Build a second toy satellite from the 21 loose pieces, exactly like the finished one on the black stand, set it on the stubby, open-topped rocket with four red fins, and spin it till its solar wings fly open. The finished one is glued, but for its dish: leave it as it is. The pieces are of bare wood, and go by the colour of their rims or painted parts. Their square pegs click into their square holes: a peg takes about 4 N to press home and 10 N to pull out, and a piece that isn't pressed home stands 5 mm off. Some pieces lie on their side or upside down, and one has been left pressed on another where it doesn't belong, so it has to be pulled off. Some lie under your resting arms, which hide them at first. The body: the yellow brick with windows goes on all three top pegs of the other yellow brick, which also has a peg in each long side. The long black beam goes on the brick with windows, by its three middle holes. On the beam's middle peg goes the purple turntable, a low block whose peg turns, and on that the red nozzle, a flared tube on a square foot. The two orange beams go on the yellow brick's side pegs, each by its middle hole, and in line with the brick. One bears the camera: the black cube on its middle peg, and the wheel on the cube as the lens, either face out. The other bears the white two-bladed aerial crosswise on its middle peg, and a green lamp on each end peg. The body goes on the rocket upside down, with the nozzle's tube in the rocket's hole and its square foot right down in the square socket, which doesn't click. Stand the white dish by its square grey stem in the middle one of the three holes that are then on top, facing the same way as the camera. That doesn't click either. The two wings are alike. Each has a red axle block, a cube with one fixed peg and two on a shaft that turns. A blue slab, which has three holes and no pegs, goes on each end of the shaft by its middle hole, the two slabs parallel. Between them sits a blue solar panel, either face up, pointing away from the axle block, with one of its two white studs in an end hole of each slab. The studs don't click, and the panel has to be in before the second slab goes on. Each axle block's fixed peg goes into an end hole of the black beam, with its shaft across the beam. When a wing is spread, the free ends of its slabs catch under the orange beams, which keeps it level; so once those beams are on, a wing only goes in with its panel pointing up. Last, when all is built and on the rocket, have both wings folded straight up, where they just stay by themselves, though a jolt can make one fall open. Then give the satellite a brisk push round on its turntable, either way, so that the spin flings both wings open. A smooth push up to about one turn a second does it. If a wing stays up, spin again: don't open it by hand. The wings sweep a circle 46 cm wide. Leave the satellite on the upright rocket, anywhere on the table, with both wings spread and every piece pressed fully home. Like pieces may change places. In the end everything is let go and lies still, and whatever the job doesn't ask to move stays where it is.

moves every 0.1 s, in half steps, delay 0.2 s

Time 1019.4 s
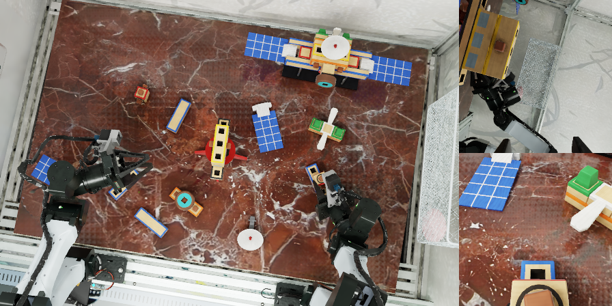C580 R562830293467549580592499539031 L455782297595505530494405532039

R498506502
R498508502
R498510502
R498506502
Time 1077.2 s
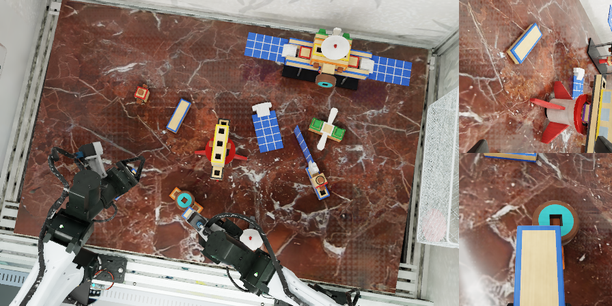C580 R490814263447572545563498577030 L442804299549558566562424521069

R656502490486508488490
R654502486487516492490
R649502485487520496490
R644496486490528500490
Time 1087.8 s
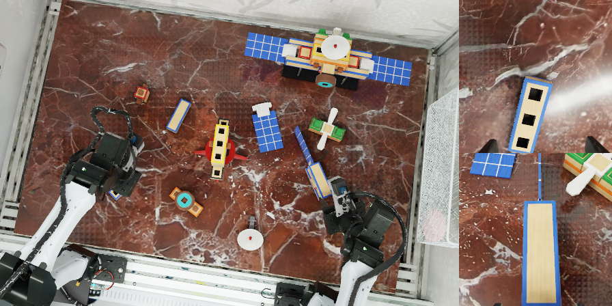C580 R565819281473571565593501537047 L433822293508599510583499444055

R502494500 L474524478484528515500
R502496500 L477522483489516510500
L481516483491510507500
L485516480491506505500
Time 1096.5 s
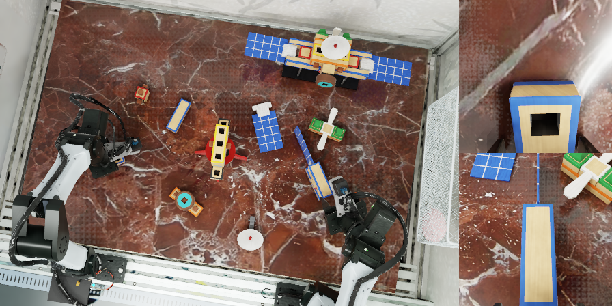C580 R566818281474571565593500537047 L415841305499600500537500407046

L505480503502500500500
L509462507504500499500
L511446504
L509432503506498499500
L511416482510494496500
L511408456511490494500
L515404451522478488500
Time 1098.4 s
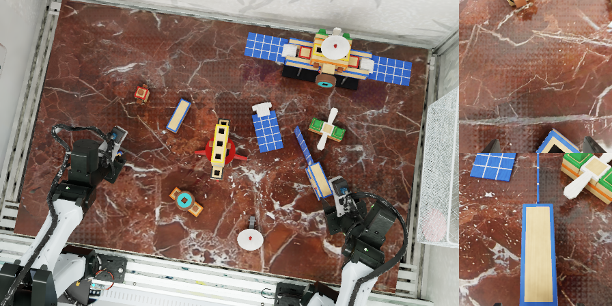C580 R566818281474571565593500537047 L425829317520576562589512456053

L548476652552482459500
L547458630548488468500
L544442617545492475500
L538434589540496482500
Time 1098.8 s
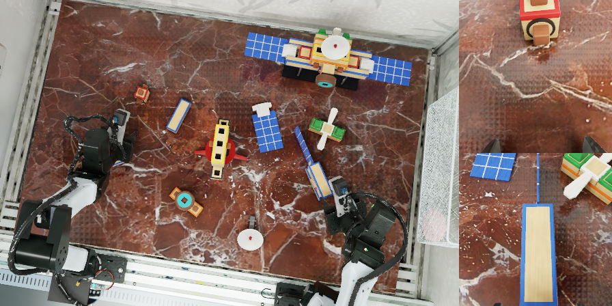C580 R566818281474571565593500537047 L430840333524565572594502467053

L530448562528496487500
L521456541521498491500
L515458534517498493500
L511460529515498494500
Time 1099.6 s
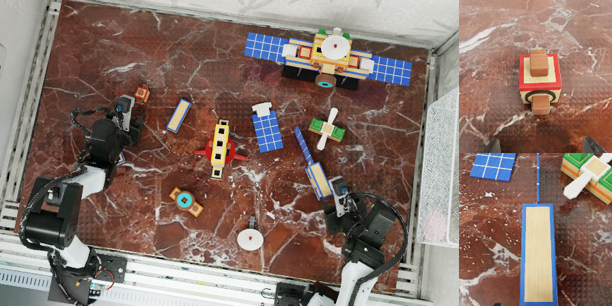C580 R566818281474571565593500537047 L434836342527555579595500468053

L506482513508498497500
L503492506
hold
hold
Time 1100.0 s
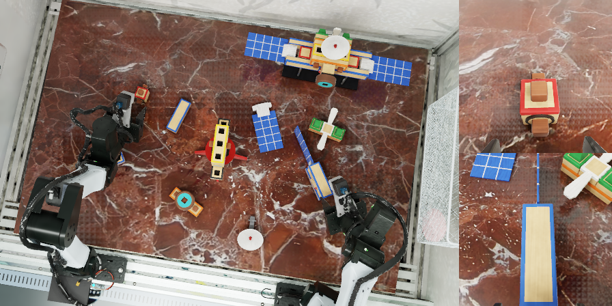C580 R566818281474571565593500537047 L435832345528550582595499468053

hold
hold
L504508512
L510516525
L514522538
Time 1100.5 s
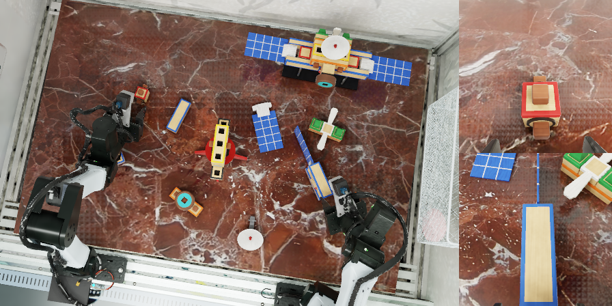C580 R566818281474571565593500537047 L435832345527550582595499469053

L517526544
L514522540
L514520536
L510514525
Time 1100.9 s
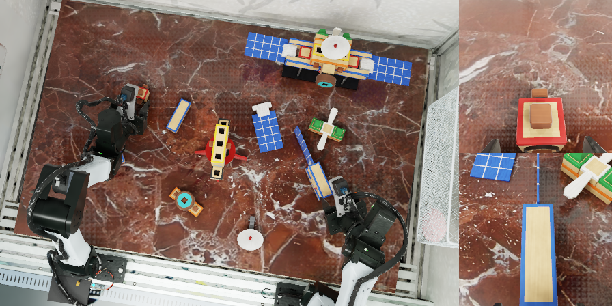C580 R566818281474571565593500537047 L438837352527551582595499469053

L507510519
L504504510
L501502504
L500502500500500500494
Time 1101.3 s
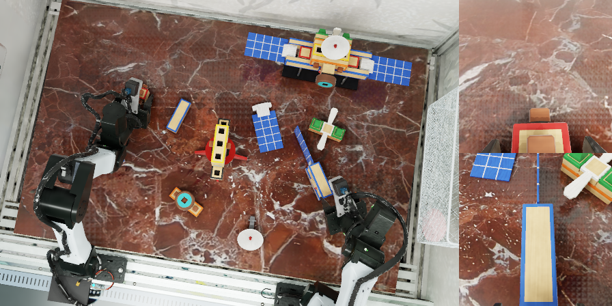C580 R566818281474571565593500537047 L439839356527550582595499469053

L500502500500500500494
hold
hold
hold
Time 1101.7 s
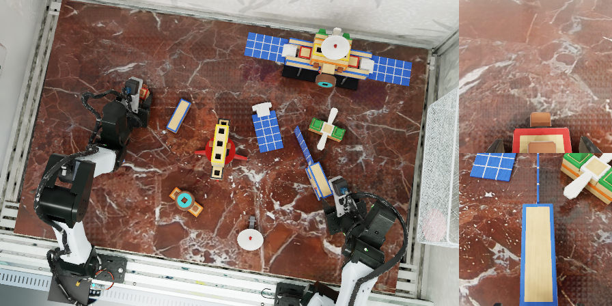C580 R566818281474571565593500537047 L439839356527550582595499469048

hold
L500500500500500500492
L500500500500500500492
hold
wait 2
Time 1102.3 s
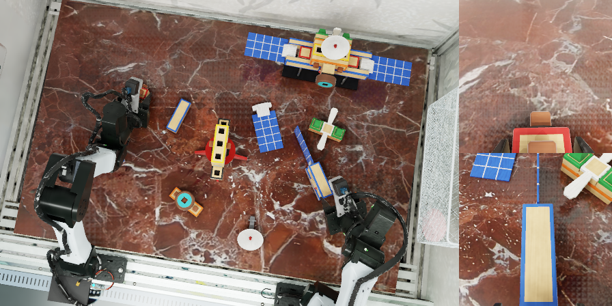C580 R566818281474571565593500537047 L439839356527550582595499469041

hold
L500500500500500500460
L500500500500500500460
L500502500500500500470
L500500500500500500470
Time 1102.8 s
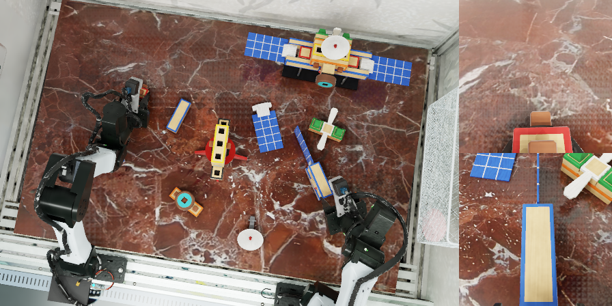C580 R566818281474571565593500537047 L439839356527550582595499469030

L500500500500500500470
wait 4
L500472498
L499442496500500498490
L492426485490494487490
L484412478484490476490
L477436457468480461490
L473472433450472451490
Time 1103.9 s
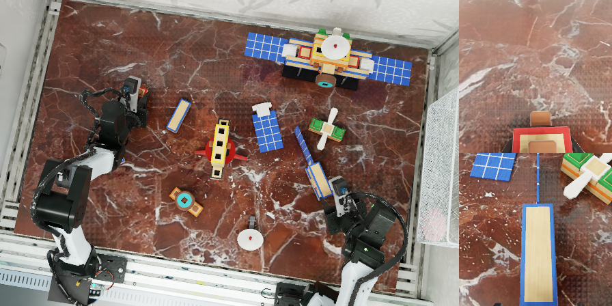C580 R566818281474571565593500537047 L439832355527551581596495471031

L468494424437464443490
L467500420432460438490
L469502416430456438490
L471500415430452438490
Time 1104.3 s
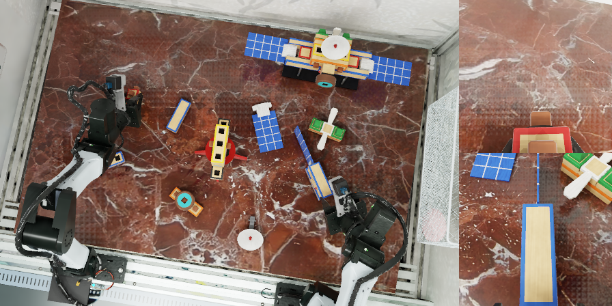C580 R566818281474571565593500537047 L435826348529561574594467490031

L475494415430448438490
L475492417432446440490
L475492415432444442490
L475492415431440444490
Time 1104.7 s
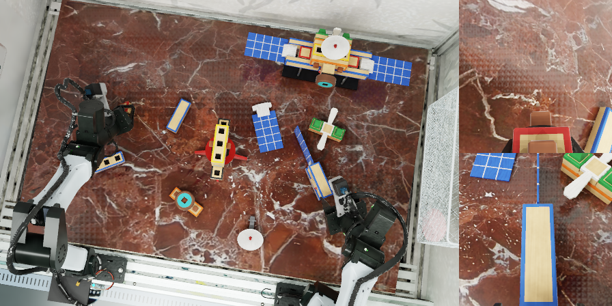C580 R566818281474571565593500537047 L430826338531573561579444526031

L477490415431438446490
L479488414431436448490
L479486414432434450490
L478486412432434452490
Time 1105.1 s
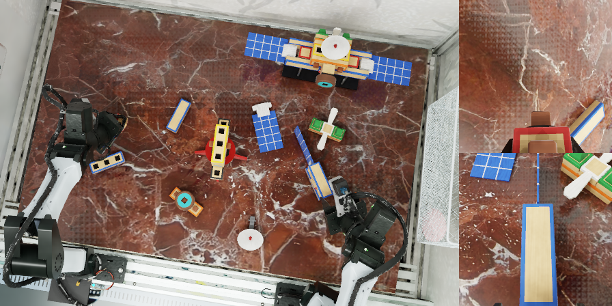C580 R566818281474571565593500537047 L426825329534581547550442564031

L480486412432432454490
L482486412432430454490
L485488413432430456490
L485488415433428458490
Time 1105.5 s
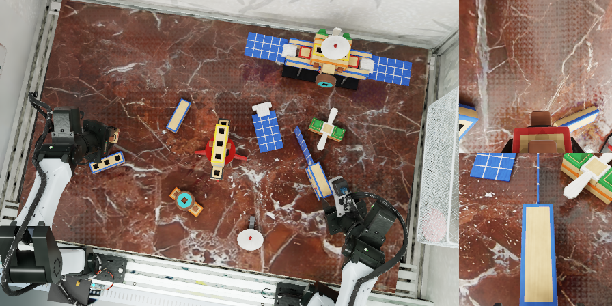C580 R566818281474571565593500537047 L422824320538586534513458590031

L486490423440436463490
L489490427446442468490
L491494443460458476490
L493498453471470482490
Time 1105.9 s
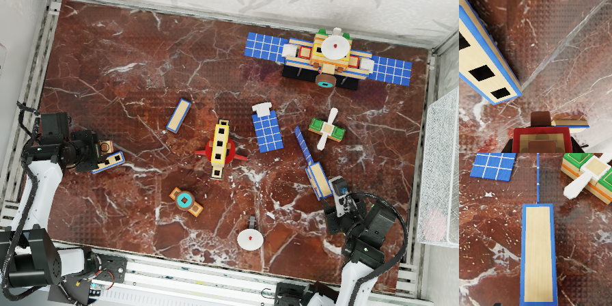C580 R566818281474571565593500537047 L418825312543587525476484596031

L498506460478482487490
L500512464482490491490
L502518461482494491490
L502524461482496491490
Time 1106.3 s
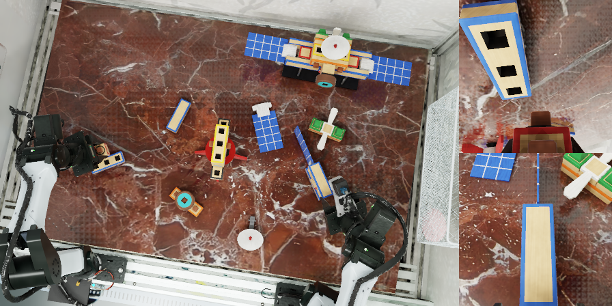C580 R566818281474571565593500537047 L416825311543587524465491593031

L503522465483496493490
L505518467485498492490
L505510469487498492490
L507508467487498492490
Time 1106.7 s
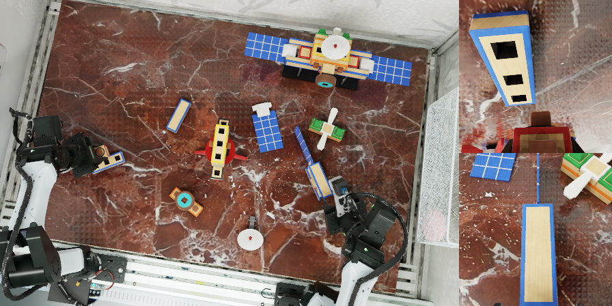C580 R566818281474571565593500537047 L416826310544587523464494593031

L507508467487498492490
L505510467487498494490
L506506471487498494490
L505502477491500495490
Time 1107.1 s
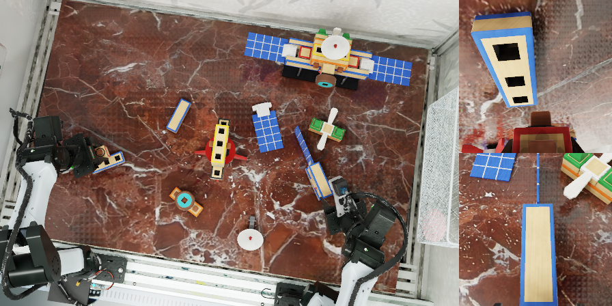C580 R566818281474571565593500537047 L416827309545587522463496593031

L504500485493500497490
L501498492
hold
hold
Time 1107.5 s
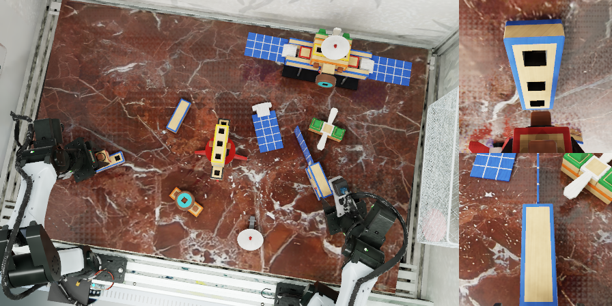C580 R566818281474571565593500537047 L417828306547587518463501593031

hold
L499498504
L499498504
L499498504
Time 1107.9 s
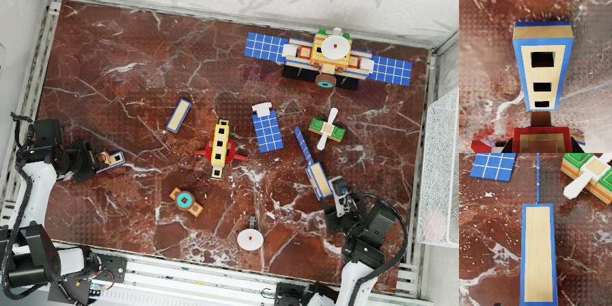C580 R566818281474571565593500537047 L417828305547587517463502593031

L499498504
L499498504
L499498504
L499498504
L499498504
L499498504
L499498504
L499498504
L499498504
L497508505
L497518505
L496522503
L498528498
L501532492
L502534490
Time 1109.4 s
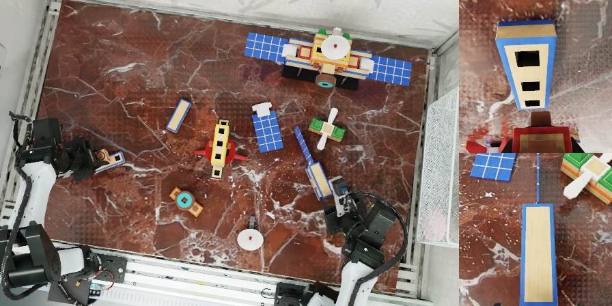C580 R566818281474571565593500537047 L416828307546586521462498593031

L502528488
L502524488
L502520488
L502520488
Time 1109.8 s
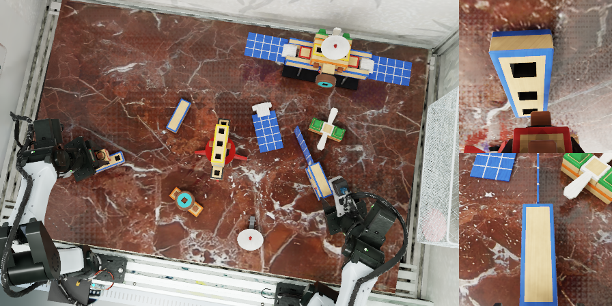C580 R566818281474571565593500537047 L416830308546586521462498593031

L502520486494502499490
L502520486494502499490
L502518488
L503510493
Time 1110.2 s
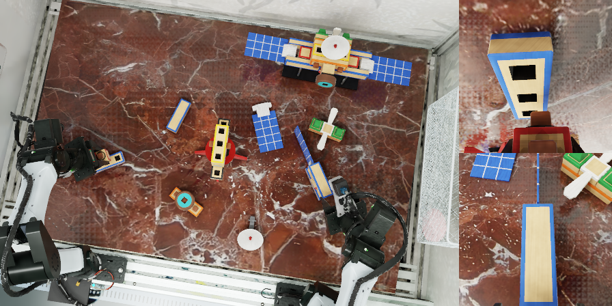C580 R566818281474571565593500537047 L416831307546586520463499593031

hold
hold
hold
L501502496
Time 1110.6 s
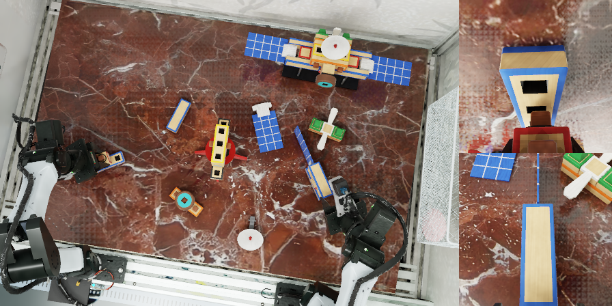C580 R566818281474571565593500537047 L416832306547587518463500593031

L501506494498500500490
L501506494
L502504498498500498490
L502504500
L502506498496500499490
L502504498
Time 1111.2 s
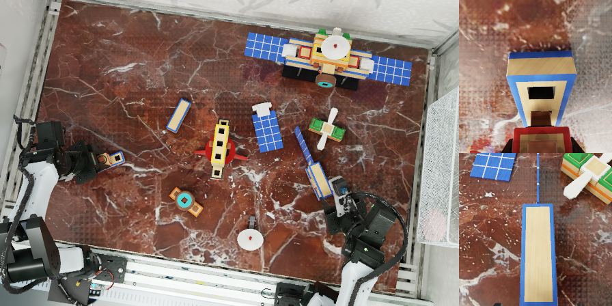C580 R566818281474571565593500537047 L416833305547587517463501593031

hold
hold
hold
hold
